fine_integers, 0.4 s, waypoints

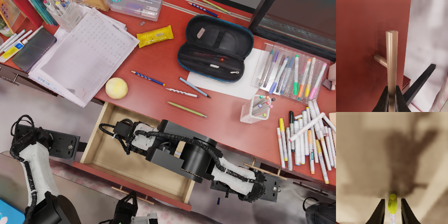R 65 -28 34, -3 -20 -98, 99 -16 0, 23. L -124 21 68, 70 -10 -71, -70 11 -71, 9. Camera 28 -74 1027, 17 3 -99, 20 -98 0
6470,-2842,3442,22780,19451,-2362,2304,-12428,2093,6843,-16316,19099,-7835,918

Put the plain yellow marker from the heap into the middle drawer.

7368,-4676,19435,22804,19329,-2415,2374,-12409,2090,6843,-16308,19090,-7847,0
